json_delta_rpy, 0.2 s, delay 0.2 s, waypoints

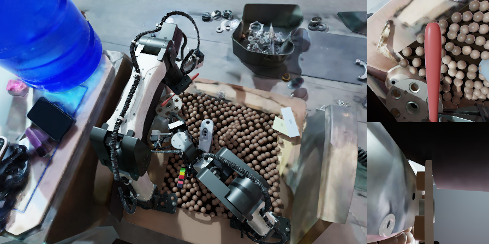R 329 177 68, 82 53 -23, 19 13 97, 6. L 402 142 186, 17 -15 -97, -64 -77 1, 10. Camera 87 17 776, 30 15 -94, 19 -98 -10

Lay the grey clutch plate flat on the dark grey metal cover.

{"right": {"position": {"x": -1.8, "y": 2.3, "z": -8.7}, "rotation": {"roll": -0.9, "pitch": 1.0, "yaw": 1.0}, "grip": 0.00}, "left": {"position": {"x": -0.3, "y": -0.2, "z": -0.3}, "rotation": {"roll": 0.1, "pitch": -0.2, "yaw": 0.2}, "grip": 0.00}}
